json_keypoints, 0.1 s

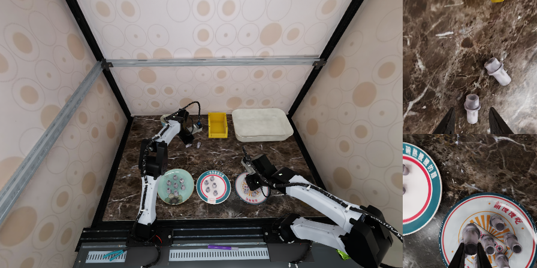R 224 -161 96, 38 22 -90, 45 -89 -3, 14. L 500 135 53, 22 -28 -94, -84 -54 -4, 37. Camera -107 76 877, 62 -1 -78, -2 -100 0
{"right": {"points": [178.2, -187.2, 203.7, 215.9, -145.8, 96.2, 231.3, -176.4, 95.3]}, "left": {"points": [473.8, 167.9, 165.6, 476.3, 119.3, 52.3, 524.2, 150.0, 54.5]}}

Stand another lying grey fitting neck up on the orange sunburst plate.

{"right": {"points": [193.6, -178.2, 184.7, 222.9, -146.0, 72.0, 235.6, -171.4, 71.6]}, "left": {"points": [477.3, 168.6, 150.6, 475.9, 120.8, 36.7, 525.0, 152.3, 37.9]}}
